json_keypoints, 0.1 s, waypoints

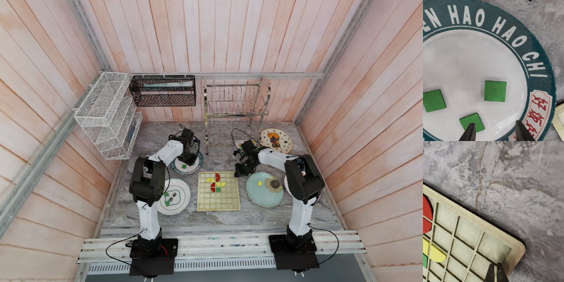R 334 -92 19, -2 45 -89, 31 -85 -43, 2. L 409 166 54, 20 -12 -97, -54 -84 -1, 35. Camera -107 68 892, 62 -3 -78, -3 -100 1
{"right": {"points": [336.4, -146.1, 126.6, 330.8, -82.9, 24.1, 337.7, -101.7, 14.5]}, "left": {"points": [384.9, 180.3, 171.1, 394.7, 143.1, 54.2, 424.2, 189.1, 54.8]}}

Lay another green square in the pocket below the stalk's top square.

{"right": {"points": [330.8, -151.1, 108.2, 322.0, -97.0, 0.9, 328.2, -115.6, -7.0]}, "left": {"points": [393.3, 180.7, 147.6, 402.4, 141.6, 31.4, 434.3, 184.7, 31.7]}}
